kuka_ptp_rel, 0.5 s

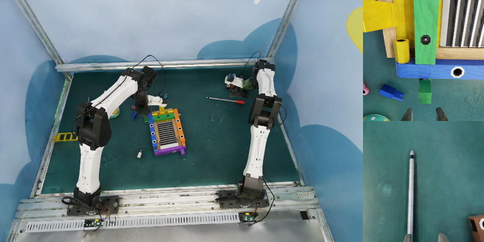R joints -15 155 146 -77 -41 -93, 535 -340 55, 22 61 -76, 97 -23 9, 23. L joints -28 126 114 -76 1 52, 385 101 111, 3 -2 -100, -98 -18 -3, 21. Camera -196 -40 946, 54 -3 -84, -5 -100 0

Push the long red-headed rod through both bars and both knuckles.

R: PTP_REL {A1 0.01, A2 -0.20, A3 -0.25, A4 0.22, A5 -0.02, A6 0.15}
R: GRIP(23.9)
L: PTP_REL {A1 -0.03, A2 -0.39, A3 -0.40, A4 0.32, A5 -0.01, A6 0.05}
L: GRIP(20.5)
